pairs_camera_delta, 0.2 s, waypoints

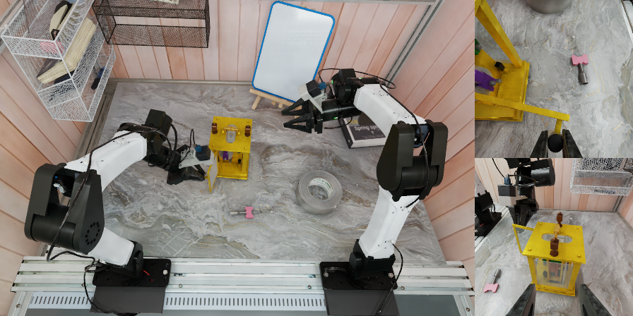R 138 -111 794, -97 16 17, -5 -86 51, 37. L -103 51 815, 69 41 60, -4 85 -53, 13. Camera 839, 2 -54 -84

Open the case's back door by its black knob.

R: position x=+0 y=+0 z=+0 rotation rx=-0.1 ry=-0.1 rz=+0.0 grip=+1 | L: position x=-11 y=-1 z=-1 rotation rx=-0.4 ry=+5.9 rz=+8.6 grip=-7
